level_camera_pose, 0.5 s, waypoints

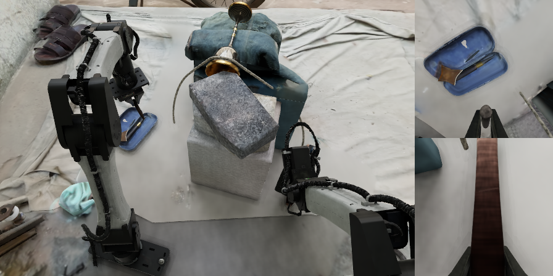R 251 757 363, 25 84 48, 89 0 -46, 33. L -220 640 578, 0 100 9, 85 -5 53, 11. Camera 782, 0 82 57, 100 1 0
R563689341525584548589500454033 L445660395500600509585495553011

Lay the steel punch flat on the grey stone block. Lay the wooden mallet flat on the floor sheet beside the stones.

R564690341530582549586499449056 L454627385503587549600496500000
